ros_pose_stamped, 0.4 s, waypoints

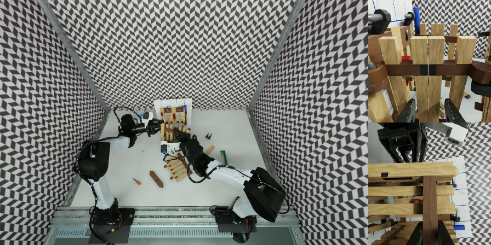R 342 -7 259, 87 49 -7, 12 -8 99, 14. L 422 72 221, 22 -98 0, -98 -22 -1, 31. Camera -113 -59 887, 63 1 -77, 0 -100 -1
right_pose: {position: {x: 0.3416, y: -0.0069, z: 0.2587}, orientation: {x: 0.408, y: 0.606, z: 0.612, w: 0.303}}
right_gripper: {position: 0.0143}
left_pose: {position: {x: 0.4219, y: 0.0716, z: 0.2210}, orientation: {x: 0.549, y: -0.445, z: 0.554, w: 0.439}}
left_gripper: {position: 0.0312}

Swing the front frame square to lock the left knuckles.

right_pose: {position: {x: 0.3417, y: -0.0068, z: 0.2586}, orientation: {x: 0.409, y: 0.605, z: 0.613, w: 0.304}}
right_gripper: {position: 0.0000}
left_pose: {position: {x: 0.4250, y: 0.0622, z: 0.2215}, orientation: {x: 0.549, y: -0.445, z: 0.555, w: 0.439}}
left_gripper: {position: 0.0308}
